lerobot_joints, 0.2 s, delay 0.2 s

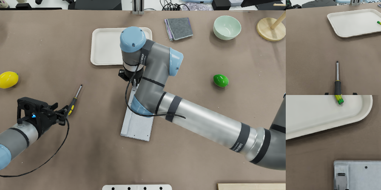R joints 34 -31 62 -82 112 76, 538 8 41, 0 -1 -100, -20 -98 0, 15. L joints -16 -88 -111 -136 -61 -60, 410 297 94, 67 -19 -72, -27 -96 0, 41. Camera 190 -15 789, 36 -1 -93, -1 -100 1
{"right_j1.pos": 33.9, "right_j2.pos": -30.9, "right_j3.pos": 62.4, "right_j4.pos": -81.9, "right_j5.pos": 112.2, "right_j6.pos": 76.1, "right_grip.pos": 17, "left_j1.pos": -16.0, "left_j2.pos": -88.4, "left_j3.pos": -111.0, "left_j4.pos": -136.5, "left_j5.pos": -60.5, "left_j6.pos": -60.2, "left_grip.pos": 47}

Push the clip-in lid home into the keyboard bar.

{"right_j1.pos": 34.0, "right_j2.pos": -30.9, "right_j3.pos": 61.9, "right_j4.pos": -81.3, "right_j5.pos": 112.2, "right_j6.pos": 76.1, "right_grip.pos": 0, "left_j1.pos": -16.0, "left_j2.pos": -88.4, "left_j3.pos": -111.0, "left_j4.pos": -136.5, "left_j5.pos": -60.5, "left_j6.pos": -60.2, "left_grip.pos": 47}
